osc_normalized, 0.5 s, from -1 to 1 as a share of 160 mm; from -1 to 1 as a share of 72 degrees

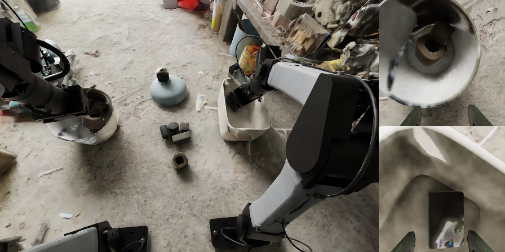R 443 -262 74, 41 5 -91, 42 -90 14, 57. L 325 259 190, 33 6 -94, 18 -98 1, 54. Camera 60 -10 557, 48 -8 -87, -8 -100 4

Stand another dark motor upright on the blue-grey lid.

[-0.028, 0.004, 0.512, 0.008, -0.009, -0.069, -0.27, 0.156, -0.742, -0.251, -0.083, 0.129, -0.484, -0.16]
